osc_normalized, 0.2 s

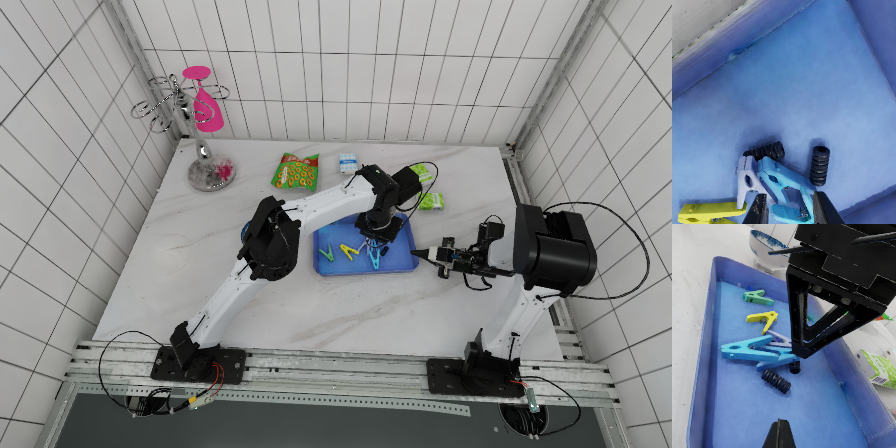R 285 -193 52, 26 95 -18, 88 -15 46, 0. L 324 -98 56, 13 -9 -99, -44 -90 3, 27. Camera -176 -15 833, 57 3 -82, 5 -100 -1

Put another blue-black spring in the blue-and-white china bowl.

[0.000, 0.000, 0.000, 0.000, 0.000, 0.000, 1.00, 0.002, -0.045, -0.011, 0.001, -0.003, -0.042, 0.45]
